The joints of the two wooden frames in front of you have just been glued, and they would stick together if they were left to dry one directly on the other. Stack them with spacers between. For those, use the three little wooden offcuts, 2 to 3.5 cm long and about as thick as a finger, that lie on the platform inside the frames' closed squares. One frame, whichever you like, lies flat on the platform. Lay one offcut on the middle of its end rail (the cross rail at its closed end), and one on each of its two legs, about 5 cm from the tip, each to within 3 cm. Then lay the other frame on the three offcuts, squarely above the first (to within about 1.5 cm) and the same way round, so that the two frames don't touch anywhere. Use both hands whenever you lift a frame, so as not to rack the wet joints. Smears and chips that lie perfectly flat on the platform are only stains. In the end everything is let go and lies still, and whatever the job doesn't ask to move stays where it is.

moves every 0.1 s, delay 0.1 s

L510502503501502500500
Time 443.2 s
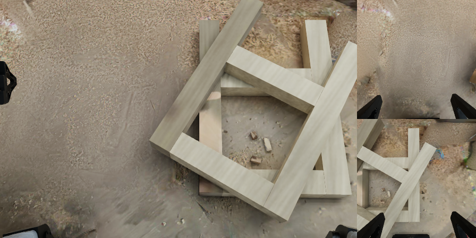C569 R588638318498589546600503499095 L412638321502588548600498500094

L519503507502503500500
R499502499500501500500 L531508511502505500500
R497504499501502500500 L536508515504505500500
R496506498501503500500 L535507516505504500500
R494507498502504500500 L535506517505503500500
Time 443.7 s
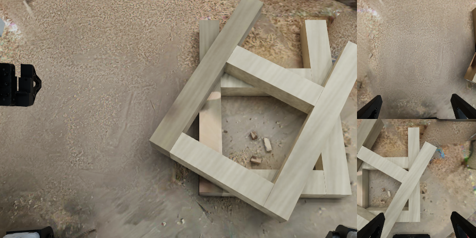C569 R588640318498589545600503498095 L423643323506589545600498491094

R494506498503506499500 L534506518505502500500
R494507498503507499500 L536507520505502500500
R497504499503506499500 L524506517504500500500
R497507500503508499500 L525508518503500500495
R496510500503509499500 L529509519503501500495
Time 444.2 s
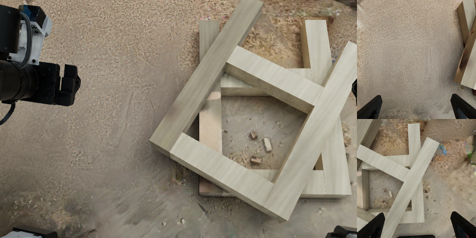C569 R585643317500589546600503493095 L438647326510588546598498483094

R493515498502510499500 L536512520503503500500
R496509499503509499500 L528510517503502500500
R497508500503510499494 L526509518503502499500
R497510500504511499494 L529508518504502499500
R494514499503512499500 L537511520503503499500
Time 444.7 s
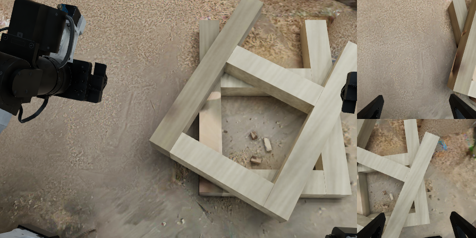C569 R582649316504589545599503485091 L450651330512588545597499477090

R497510499503510499500 L530509517503503499500
R497509500504511499500 L529509518503502499500
R497511500504512498500 L531507519504503499500
R494515498503512498500 L538509520504504500500
R497510500503510498500 L532505517504504499500
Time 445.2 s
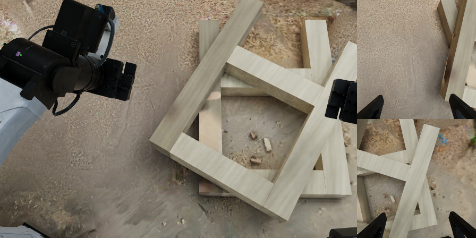C569 R578656315509589545597502476090 L463658334515589543595499470090

R499509500504511499494 L532501519505503498494
R498510500504512499494 L533499520505503498494
R495515498504513498500 L540502523505504498500
R497511499503511498500 L533502518504503498500
R498511499504511498500 L533504517504503498500
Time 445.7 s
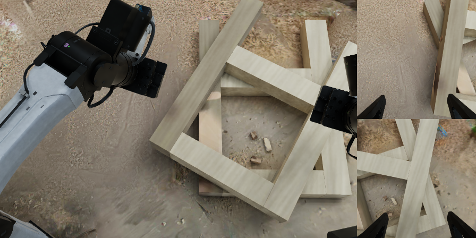C569 R574662314514589544594501467085 L477663338518589542593499463084

R499512500504512498500 L534502519505504498500
R497517498503512498500 L541503522505505498500
R499512499503510498500 L534503518504504498500
R500513500503510498500 L533505517504504498500
R500516501503510498500 L535505517504504498500
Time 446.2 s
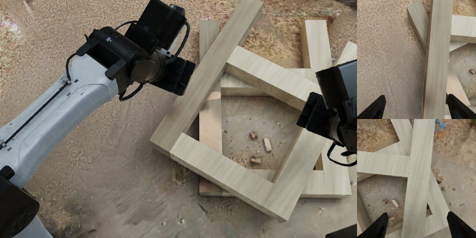C569 R571668313519588543591501458085 L490668342520589541590499456084

R498522500502509498500 L542505520504505498500
R500517500502508498500 L535504516504504498500
R501513502503506498500 L529510514503504499500
R503509503503505498500 L523511513503503499500
R503510502502504497500 L525512515503503498500
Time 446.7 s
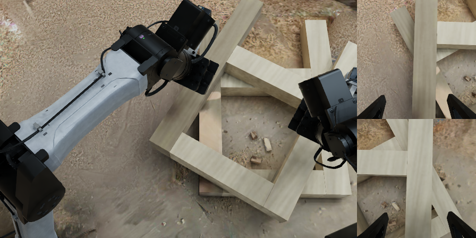C569 R570675312522588542587502451085 L502672345523589540587499451084

R503509501502503497500 L525512513503503498500
R502508501502502497500 L522509511503503498500
R503507500501502497500 L517506509504503498500
R503506501501502497500 L513504508504502498500
R504505501501502497500 L510505507504502498500
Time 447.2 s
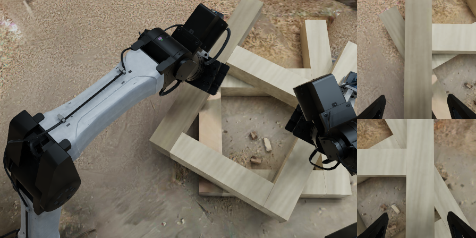C569 R569678313522588542586502449085 L507678347524588540586499449084

R504506500501502497500 L508509506503502499500
R504506499501501497500 L506513504
R504506499501501497500 L506513504
R504504500501501497500 L506512504
R504502500501501497500 L506509503
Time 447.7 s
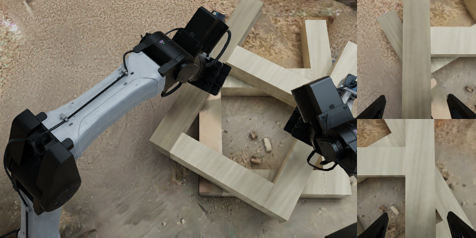C569 R569681313523588542586502449085 L509680348526587541586499449084

R504500500501501497500 L505507503
R504501499500501497500 L505506502
R504501499500501497500 L504506502
R504501499500501497500 L504507502
R504501499500501497500 L503506502
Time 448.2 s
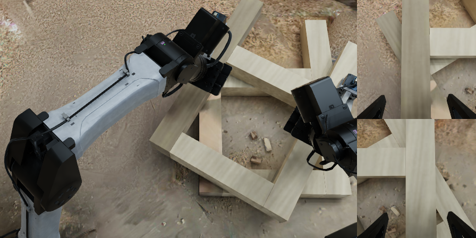C569 R569681313523587543586502449085 L509681349526587542586499448084

R503501499 L502504501
R502501499
hold
hold
hold
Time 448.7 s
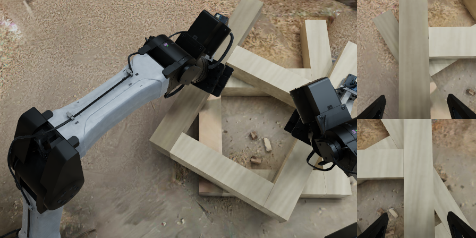C569 R570681313525587543585501448085 L510682349526587542585500448084

R500508498 L499506501
R501515498 L498512501
R500521499 L498519501
R499518503 L499519502
R497515506503500502500 L501515504
